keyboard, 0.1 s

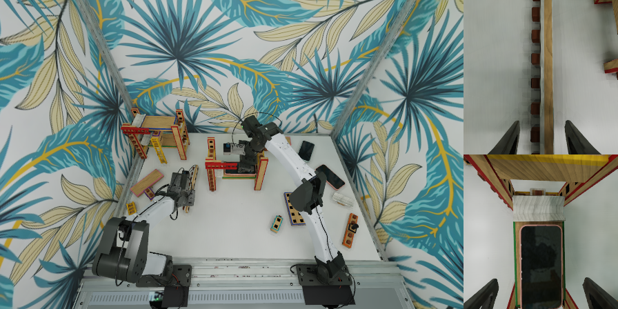R 49 722 537, -40 91 11, 0 -12 99, 93. L -195 848 425, 4 86 50, 100 0 -8, 48. Camera 896, 1 78 62, 100 -2 0

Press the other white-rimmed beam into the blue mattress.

L> f3 w2
